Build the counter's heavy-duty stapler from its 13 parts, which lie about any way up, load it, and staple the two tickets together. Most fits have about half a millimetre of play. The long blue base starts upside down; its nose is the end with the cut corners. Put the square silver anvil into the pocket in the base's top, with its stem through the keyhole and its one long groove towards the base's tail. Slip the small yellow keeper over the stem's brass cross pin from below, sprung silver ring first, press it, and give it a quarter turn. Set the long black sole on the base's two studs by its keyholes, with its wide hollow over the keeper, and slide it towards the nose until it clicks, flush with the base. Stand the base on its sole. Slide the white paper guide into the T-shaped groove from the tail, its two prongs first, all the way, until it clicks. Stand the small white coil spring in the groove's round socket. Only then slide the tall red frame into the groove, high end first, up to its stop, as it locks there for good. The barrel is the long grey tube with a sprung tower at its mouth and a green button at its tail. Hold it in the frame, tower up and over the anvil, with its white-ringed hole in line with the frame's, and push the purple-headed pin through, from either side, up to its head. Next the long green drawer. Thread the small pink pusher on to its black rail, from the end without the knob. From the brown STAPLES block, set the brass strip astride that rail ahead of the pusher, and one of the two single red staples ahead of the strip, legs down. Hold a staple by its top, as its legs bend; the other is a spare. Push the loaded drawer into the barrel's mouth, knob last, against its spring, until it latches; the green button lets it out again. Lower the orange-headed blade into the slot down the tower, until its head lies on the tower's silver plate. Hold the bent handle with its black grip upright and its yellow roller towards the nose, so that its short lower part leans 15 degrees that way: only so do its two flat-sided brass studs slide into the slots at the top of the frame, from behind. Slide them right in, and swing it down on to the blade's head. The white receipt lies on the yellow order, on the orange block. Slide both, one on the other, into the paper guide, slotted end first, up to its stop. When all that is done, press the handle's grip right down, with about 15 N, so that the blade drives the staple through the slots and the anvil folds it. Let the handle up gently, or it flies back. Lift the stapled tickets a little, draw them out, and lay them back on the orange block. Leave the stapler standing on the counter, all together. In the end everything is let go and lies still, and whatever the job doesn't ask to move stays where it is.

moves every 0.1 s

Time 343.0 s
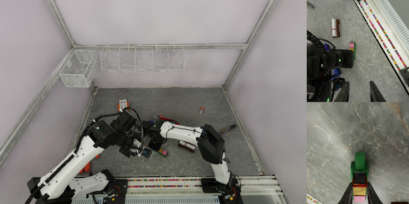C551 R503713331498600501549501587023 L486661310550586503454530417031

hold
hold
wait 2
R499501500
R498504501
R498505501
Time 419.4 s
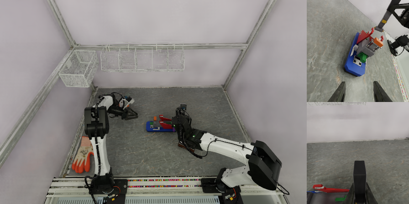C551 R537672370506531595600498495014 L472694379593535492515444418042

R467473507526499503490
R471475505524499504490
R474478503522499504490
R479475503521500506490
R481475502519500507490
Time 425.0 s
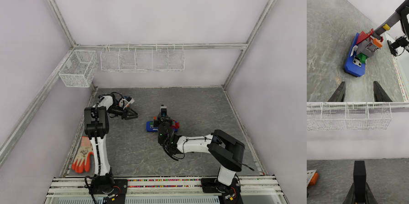C551 R512668371501503600600500499014 L472693379593535493515444418042

R496498499
R497498499
R498498500
R498498500
R498499500
R498499500
R498499500
R499499499
hold
R496498499501498501490
R494497499
R491497499501497502490
R489497498501497502490
R489497498501497502490
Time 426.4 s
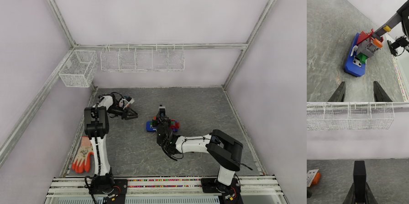C551 R509668371500503600600500500014 L472693379593535493515444418042

R490496498501497503490
R492496499501497503490
R494497499501497503490
R497497500501499502490
R499498501501500501490
R501498501501500500490
R501499501
R501499501
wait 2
R501498501
hold
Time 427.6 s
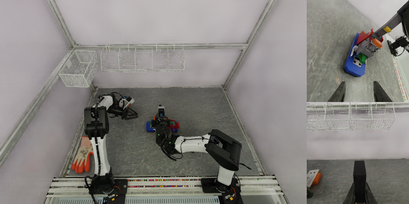C551 R508668371500502600600500500014 L472693379593535493515444418042

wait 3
R495498499500498502490
R489497497500496503490
R488498497500497497490
R486498497500498491490
R484499498500498486490
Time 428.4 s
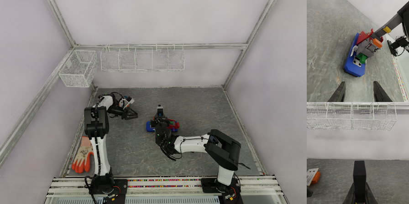C551 R508668371499502600600497501014 L472693379593535493515444418042

R483499498500499483490
R482501498500500480490
R482503498500501478490
R482504498499501476490
R482506498499501474490
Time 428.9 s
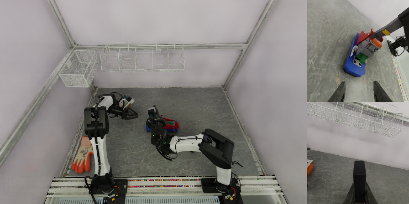C551 R502670371500502600596471500014 L472693379593535493515444418042

R483508499499501473490
R483509499499502471490
R484510499499502471490
R486510499499502473490
R490508498499501478490
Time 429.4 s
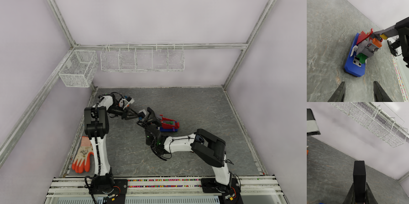C551 R496673372501502600582443500014 L472693379593535493515444418042

R492508498499501482490
R493507499499502484490
R494507499499502485490
R494507499499502486490
R494507499499502487490
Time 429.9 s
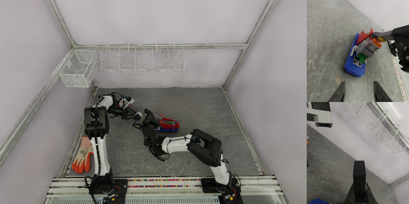C551 R493676372500502600573432501014 L472693379593535493515444418042

R495506499499502488490
R496505499499502491490
R498503498499502494490
R499502499499502496490
R499501499499502497490
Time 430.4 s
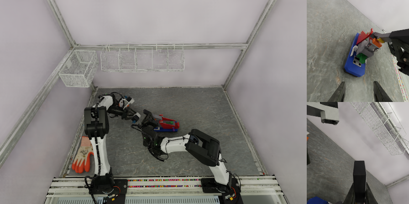C551 R492677372501502600567426501014 L472693379593535493515444418042

R499501499499502497490
R499501499499502497490
R499501499499501497490
R500501499499500497490
hold
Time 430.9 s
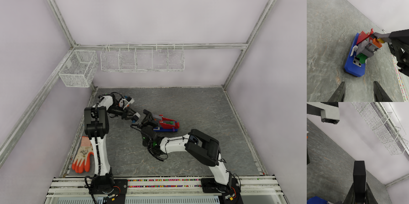C551 R492677372502503600566425501014 L472693379593535493515444418042

hold
hold
hold
hold
R501499499500500500517
R501499499500500500517
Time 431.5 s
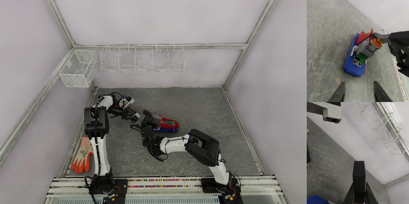C551 R492678372502503600565424501015 L472693379593535493515444418042

R501499499500500500515
hold
R502499501
R502499501
R504499492500502502500 L494504504501493504533
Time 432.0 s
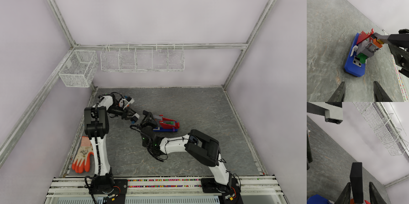C551 R491678371501503600565424502030 L472694379593535493515444418050

R505499482500502503500 L489508508502485508533
R504501471498501502500 L485508512505479510518
R504503464496499501500 L480505521509476512500
R513511464489496503500 L476506529511475513500
R522520467482494505500 L475509531509474514500
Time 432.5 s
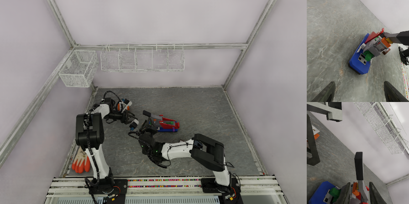C551 R490677361498506600566425506030 L469695376590542511535446424074

R534530476479494505500 L475510530508474513500
R538538483478494505500 L476508529509475513500
R535544488480495503500 L477504528509478511500
R535547490480495502500 L478501527510479511500
R536545492480495503500 L479500526510480511500
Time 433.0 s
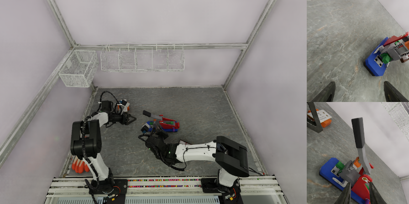C551 R502684353489528595569433527030 L464699379579551533558453434074

R536539492481495504500 L480500523509481510500
R535536491481495505500 L478500524510478511500
R535536490481494506500 L476500525511476512500
R525530492485495504500 L479497523510480511500
R521528491487495503500 L478495526511479511500
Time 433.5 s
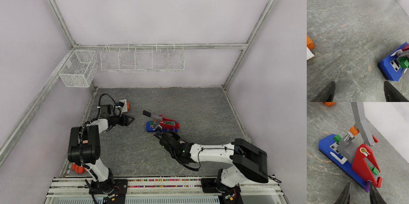C551 R518695351482547586571445545030 L458703382563558552577461449074

R517526491488495503500 L477494527512477512500
R518524492489496502500 L476496525512474513500
R517519494492498502500 L474495526512472514500
R510513497494499502500 L472492528514471514500
R506512496496500501500 L471490529515470514500
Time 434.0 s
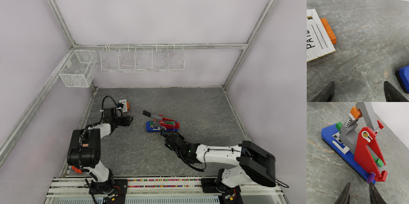C551 R522699348477554581570451552030 L454707383544562565590472466074

R504510498 L470489529515469514500
R505509498 L471488529515469514500
R505509498 L471486530515468513500
R505509498 L472488529515468513500
R505508499 L472493527514467513500
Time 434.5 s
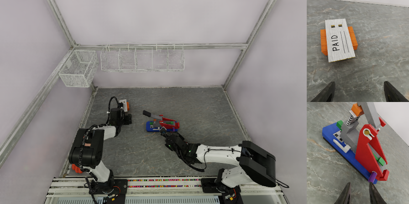C551 R523700348476555580570453553030 L449708389511561578599489494074

R504506499 L473498525512467513500
R502503500 L476497525511474510500
L479491526512480508500
L483484528513486506500
L487480526513490504500
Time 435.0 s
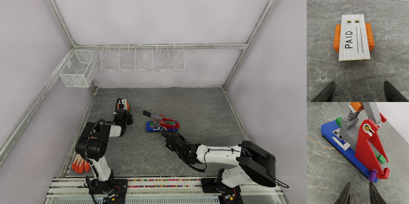C551 R524701348477555580571453553030 L445714391491561578599499512074

L489482524511492503500
L489485523510493503500
L489488524509493503500
L489489523509494503500
L490487520509494503500
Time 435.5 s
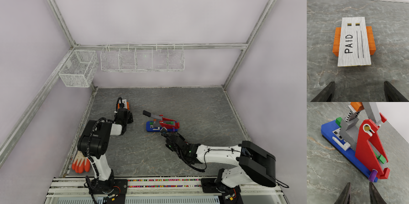C551 R524701348477555580571453553030 L445714394489560579599500514074

L491485518510494502500
L490484518510494502500
L490483518510494502500
L490484517509494502500
L491485515509495502500
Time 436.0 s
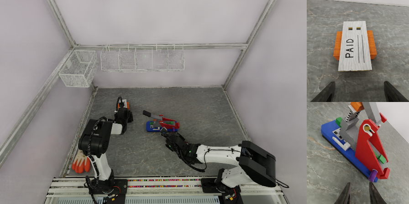C551 R524701348477555580571453553030 L444713396487558581599500516074

L493488511507496502500
L495492507505497501500
L497495504
L499497502
hold
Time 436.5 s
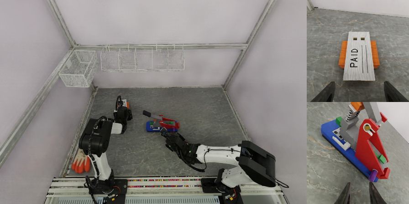C551 R524701348477556580571453553030 L442710398483553583598501519074

hold
L501502499
L501501499
L501501499
L501501499
L501502499
L501501499
L501501499
L501501499
L500504504
L499506508
L499506510
L498505510
L499504509
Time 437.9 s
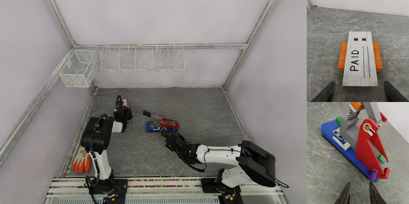C551 R524701348477556580571453553030 L441712401482554583598501520074

L499504509
L500504509
L500504509
L500502509
L500500507
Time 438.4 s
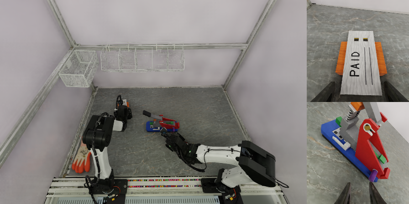C551 R524701348477556580571453553030 L441715403482554582598501521074

L501498505
L501497504
L501498503
L501498503
L501498503
L501499502
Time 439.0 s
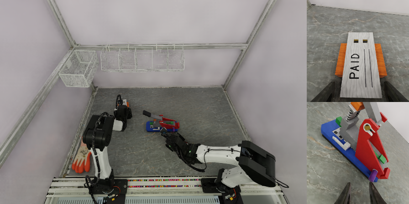C551 R524701348477556580571453553030 L441714404483554583598501520074

L501499502
hold
hold
hold
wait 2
L500501499500500500495
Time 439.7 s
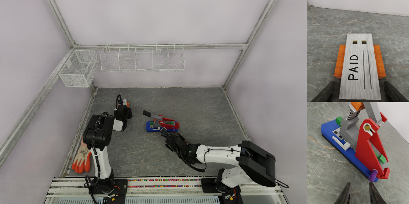C551 R524701348477556580571453553030 L441714404483553583598501519074

L500501499500500500495
L500501499500500500495
L500501499500500500494
L500501499500500500495
L500501499500500500494
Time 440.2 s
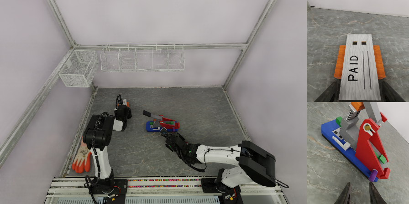C551 R524701348477556580571453553030 L441714405483553583598500519066

L500501499499500500494
L500502499499500500494
L500502499499500500494
L500502499499500500494
L500502499499500500494
